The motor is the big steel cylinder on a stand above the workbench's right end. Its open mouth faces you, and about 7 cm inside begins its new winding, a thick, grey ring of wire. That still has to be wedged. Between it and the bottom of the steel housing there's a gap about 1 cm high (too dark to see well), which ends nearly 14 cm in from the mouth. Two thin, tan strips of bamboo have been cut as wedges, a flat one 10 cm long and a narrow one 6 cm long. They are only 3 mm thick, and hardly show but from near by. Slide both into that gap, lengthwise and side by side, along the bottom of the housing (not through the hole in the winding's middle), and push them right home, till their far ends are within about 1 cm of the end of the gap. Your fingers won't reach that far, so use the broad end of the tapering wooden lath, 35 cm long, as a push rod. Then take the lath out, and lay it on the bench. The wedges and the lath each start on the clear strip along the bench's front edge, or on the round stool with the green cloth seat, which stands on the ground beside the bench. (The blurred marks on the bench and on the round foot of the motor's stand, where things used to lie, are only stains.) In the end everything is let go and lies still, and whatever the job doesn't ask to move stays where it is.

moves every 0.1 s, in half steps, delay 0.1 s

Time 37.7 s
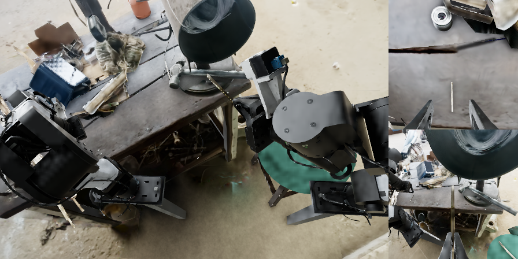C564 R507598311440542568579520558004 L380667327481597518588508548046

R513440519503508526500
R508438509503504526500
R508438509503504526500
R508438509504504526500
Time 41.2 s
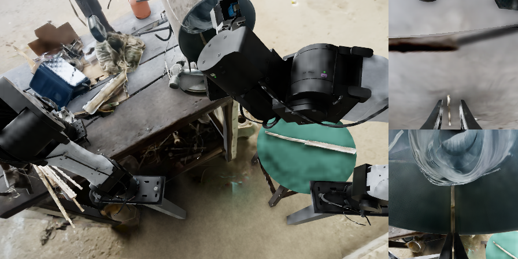C564 R498595334462546580593518533004 L380678325501600500588499548023

R488496540522504504500 L493510502
R490496534518502503500 L493510502
R493496523512502502500 L493510502
R495496515507500498500 L493510502
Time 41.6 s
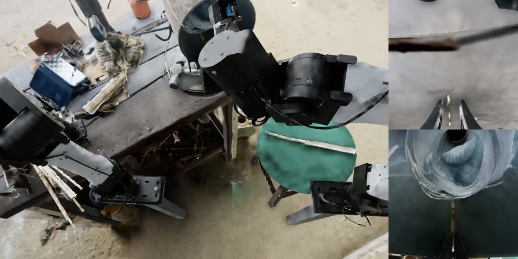C564 R496595339462538585593519533004 L380678325501600500588499548023

R499498510 L493510504
R500498508 L493510502
R500498508 L493510504502498501483
R500498508 L493510502500498500483
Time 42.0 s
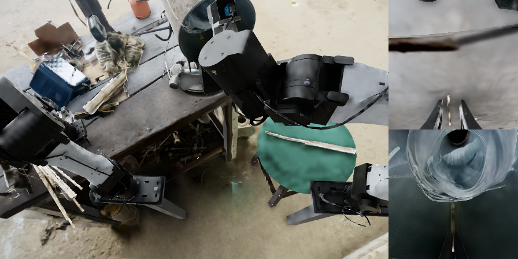C564 R495595339462536585593518533004 L380678326501600501588499548018

R500498506 L493510502500498500493
L496510501
L499510498
L498510499
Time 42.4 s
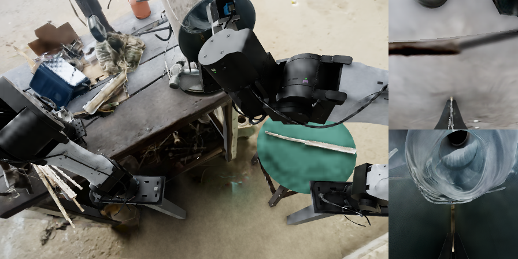C564 R495595340463536585593517533004 L380678326501600501587499548002

L498510499
L498510499
L499510498
L498510499
L498510499
L500510500
L500510500
L498510499
L499510498
L500510500
L500510500
L499510498
L499510498
L498508499
L500510500
L500510500
L498510499
L499510498
L498508499
L498510499
L501510498
L501510498
L498510499
L498508499
L498510499
L501510498
L501510498
L501510498
L501510498
L501510498
L498510499
L499510498500498500496
L500508500
L501510498
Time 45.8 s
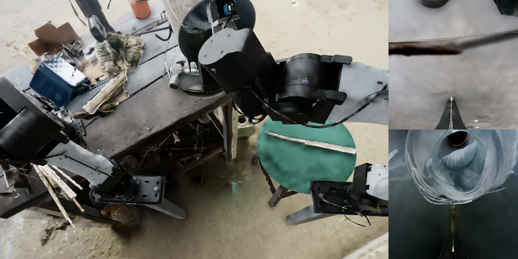C564 R495595340463536586593517533004 L380678326501600501587499549001

L500510500
L500510500
L500510500
L500510500
L501510498
L500510500
L501510498
L500510500
L501510498
L500510500
L501510498
L500508500
L501510498
L500510500
L500510500
R500500500500500500508 L500508500500500500514
R500500500500500500508 L500508500500500500505
R500502500500500500505 L499508498
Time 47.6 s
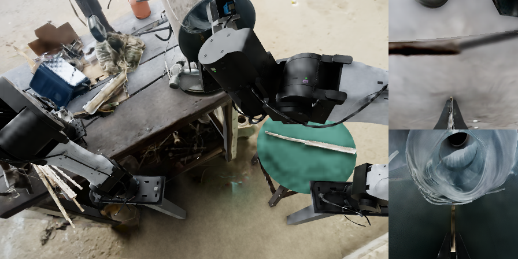C564 R495595340463536586593517533009 L380678326501600501587498549006

L497508497
L501506498
L501506498
R502502492500498500500 L501500498
R505500485499496502500 L501494498
R510498467501492502500 L501478498
R518496449501488504500 L499464502
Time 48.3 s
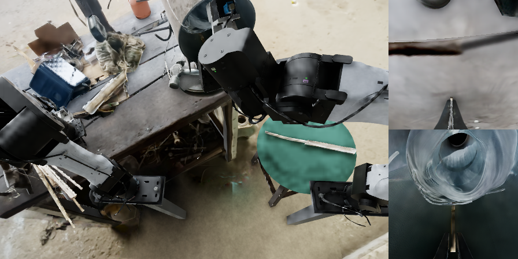C564 R496595340463536586593517533011 L379678326500600501587499549003

R520496449501488504500 L499458502
R513496456501488504500 L498454501
R508504473500494500500 L498460501
R501514482 L499466502
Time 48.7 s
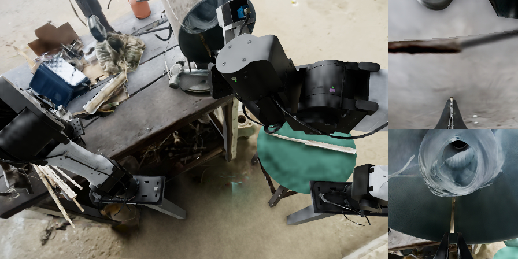C564 R499592335458533584591520537011 L379676326501600500587499549002

R500514487 L499472502
R501516490 L498474501
R501514490 L497474503
R501514490 L497474503
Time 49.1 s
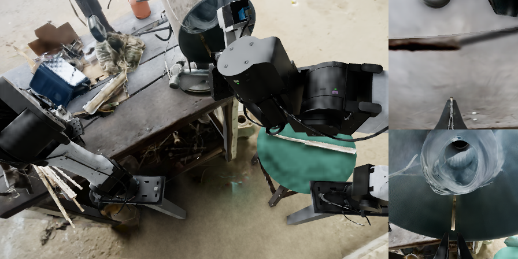C564 R498592334457533584590520538011 L380675326502600500587499549002

R501512490 L495476503
R502506494 L497486503
R503500497 L500496500
R504498499
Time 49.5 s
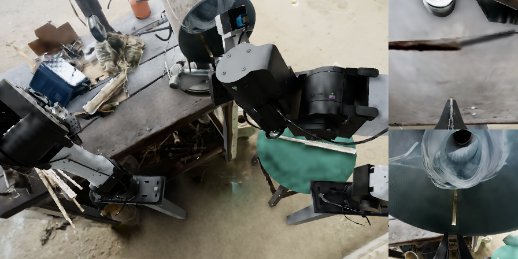C564 R498594333457534583590518539011 L379672326500600502587500549002

hold
hold
hold
hold
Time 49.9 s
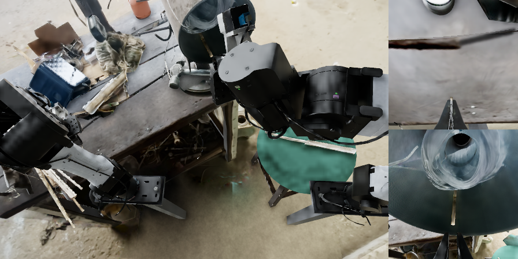C564 R499594333457534584590519539011 L379672326500600501587499549002

hold
R495506494501498498500 L500492500
R491508487 L500482500
R482518469505496497500 L502464501
R475524457507494498500 L504446501
R462544445507490496500 L521444500499496502500
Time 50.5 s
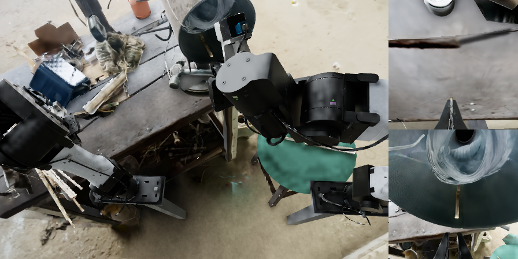C564 R497596329456535583590516541011 L379669326500600501587499549002

R453552440509490499500 L540452498496492501500
R441570434510490501500 L577462494494488500500
R429588430510490501500 L602466493491486501500
R424600433508490500500 L634470486492484500500
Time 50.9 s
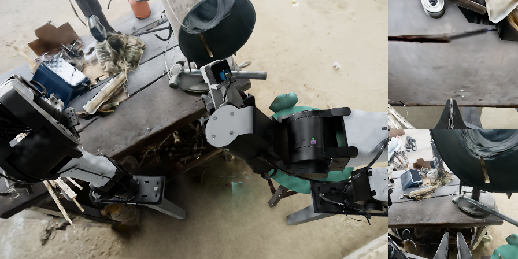C564 R491608317451534580586510549011 L385661328497600503586501550002

R423600437508490502500 L654480476489480497500
R421596443508492507519 L665490467489478495500
R418598446508490509519 L664496462489474495500
R419592457508490509509 L660498455489472495500
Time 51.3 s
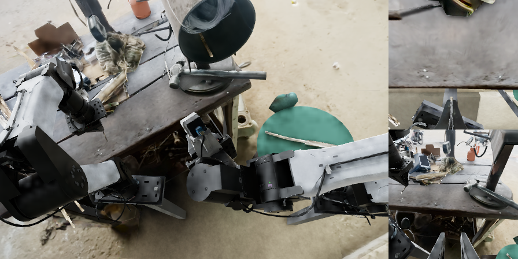C564 R480628306446535577582502557025 L410655329497600503587501548002

R423586466508490509500 L656496453491468495500
R431562481508490509500 L645496448491466495500
R436548489508490507500 L635494447493464496500
R451526498506490506500 L607490451497462497500
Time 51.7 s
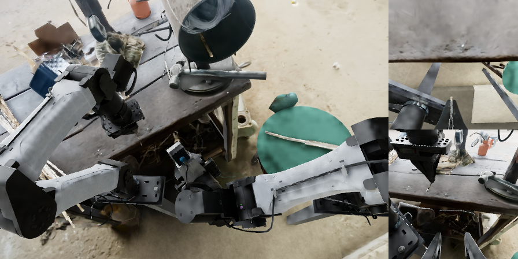C564 R470644300443533575579499561030 L437654323499600502588500547002

R458514502505490506500 L586484459499464498500
R466502502502492507500 L557488469498468499500
R473498498500492506500 L534492477498472501500
R477500499501494504500 L515498484497480503500
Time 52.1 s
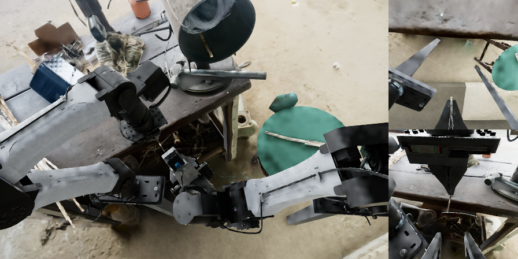C564 R466647300440530574578499563030 L451652317502600503584497555002

R482504499 L505500489497486503500
R484506499 L500500494497490503500
R485508500 L497502495497494503500
R487508500 L497502495497498503500
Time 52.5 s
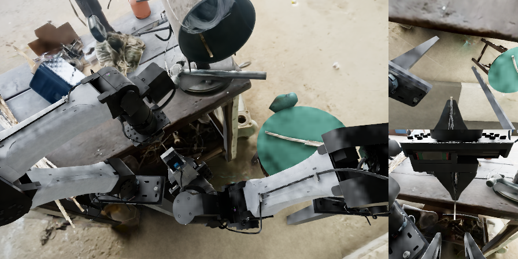C564 R465647300439529574577500564030 L453651316502600503580497560002

R489500501 L497502495
R493496504 L497502495
R495494503
R498496501
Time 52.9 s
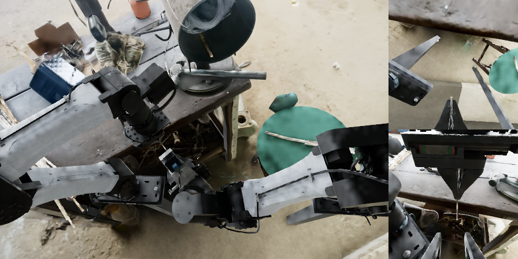C564 R464648300438529573576499565030 L453652315501600502579498561002

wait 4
R498502506500502500500
R497504511499504498500
R491508524499508498493
R487512536499512498493
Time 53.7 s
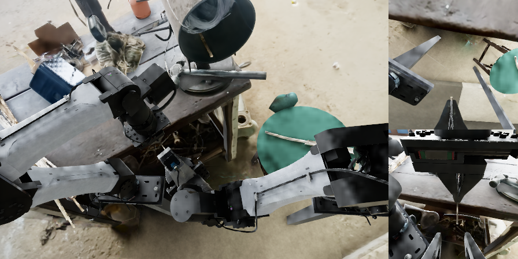C564 R463647300438529573576500565028 L453652315501600501579499561002

R489516536499510496495
R492518533499508496500
R495514524499506496500
R493510517
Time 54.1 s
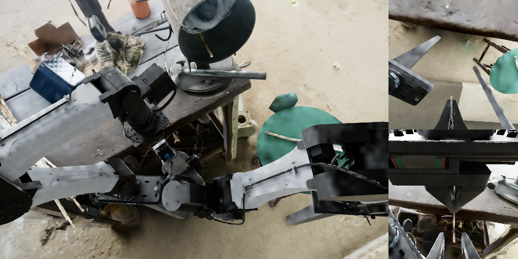C564 R460648306442529576579500561023 L453652315501600501579499561002

R497508510
R501508504
R504510501
R504510499
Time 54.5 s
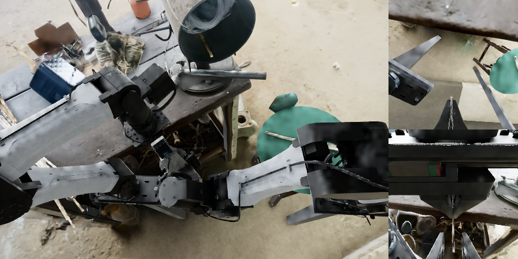C564 R459648308443529577580501560023 L453652315501600501579499561002

R504510499
R504510499
R504508499
R502506501
R502504501501500498478
R500504500500500500478
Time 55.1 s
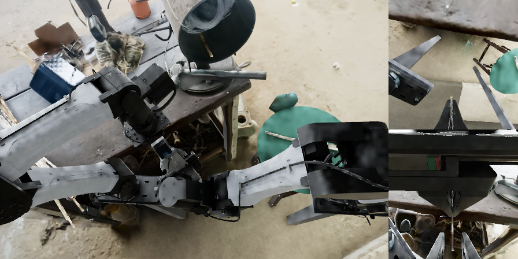C564 R459649308443530577580499560015 L453652315501600501579499561002

R500502500500500500493
hold
hold
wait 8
L500500500500500500540
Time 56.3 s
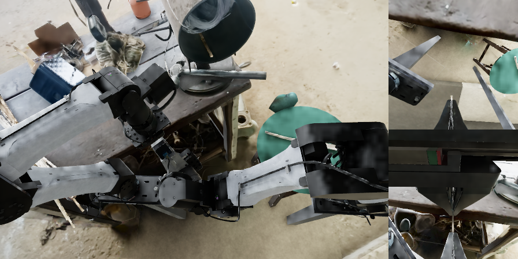C564 R459649308443530576580499560001 L453652315501600501579499561002

L500500500500500500540
L500498500500500500524
hold
hold
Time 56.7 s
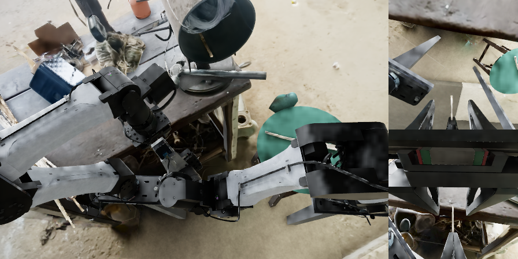C564 R459650308443530576580499560001 L453651315501600501579498561043

hold
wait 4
R506498494 L499492504
R512498487 L498484506
R532492472 L492464512
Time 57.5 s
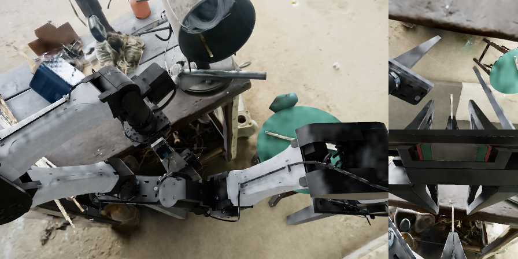C564 R459650308443530576580499560001 L453651315501600501579498561044

R553486464498502499500 L487448515
R579452459496506499500 L480446519501508502500
R594418460498508501500 L474452515505514504500
R611390477499510504500 L462452522510524507500
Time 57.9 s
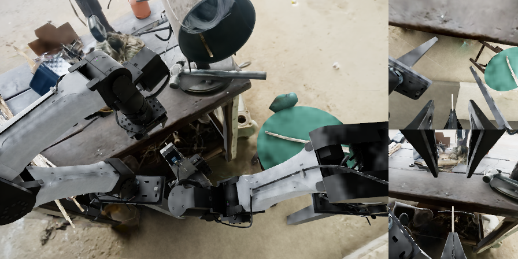C564 R467649303444533576580498560001 L452642319503600504580495560044

R624386492502510501500 L455442532516528509500
R627390509505510497500 L438426554524536509500
R624392517508510494500 L425416567530544511500
R617396527509508492500 L412412582535550515500
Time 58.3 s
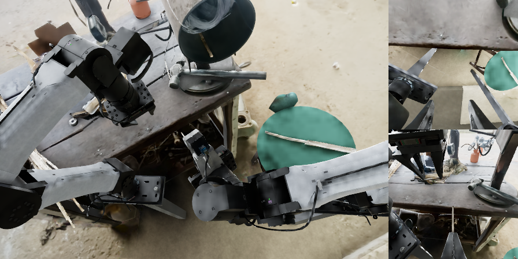C564 R483627302444529578582504557001 L446632326502599513586492551044

R613396532509508490500 L408410589537556517500
R607396545510508488500 L412414597537562517500
R602390556510508488500 L417420602536564519500
R585392565507510490500 L436432600533564516500
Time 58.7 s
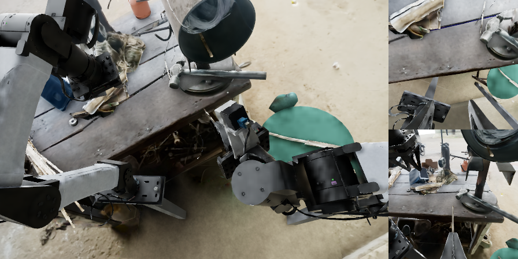C564 R498609307446526580584505554001 L430617340499595530593490534044

R568402565505506489500 L453438599531564514500
R538438560502504488500 L471446587528558511500
R519466554500500485500 L480452580525550508500
R502488536500496487500 L492464562519538506500
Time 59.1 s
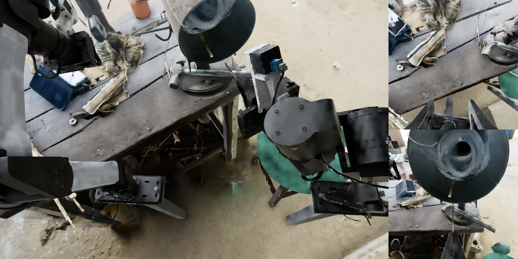C564 R509593320454523586589505546001 L420608352500592540599496511044

R491496524499492489500 L496472549518530503500
R489496507500490494500 L502482534515520500500
R492490500501492498500 L503486526513512500500
R495482494501492502500 L503488524513508498500
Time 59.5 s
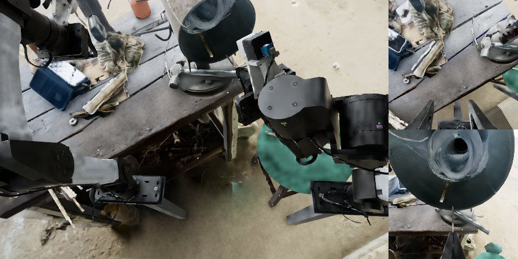C564 R509594324456526586589499546001 L419606357503591542600498498044

R497482495501494504500 L503488524511504497500
R497482495501494504500 L501488523511504497500
R499482496501496504500 L501488523511502497500
R499482498500496506500 L501490519509502497500
